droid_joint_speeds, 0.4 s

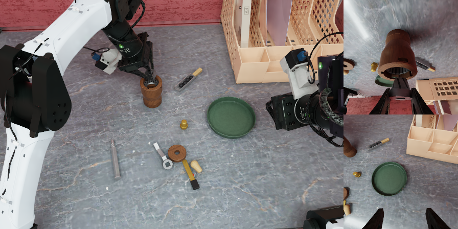R joints 7 51 41 -37 -6 -5, 266 -257 174, 67 18 -72, 25 -97 0, 56. L joints -25 138 135 -78 23 -108, 424 35 118, -5 -42 -91, 99 -15 2, 30. Camera -117 4 714, 56 -3 -83, -5 -100 0

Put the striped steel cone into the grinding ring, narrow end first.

[0.00, 0.00, 0.00, 0.00, 0.00, 0.00, 0.39, 0.00, -0.02, -0.01, 0.01, 0.00, 0.00, 1.00]
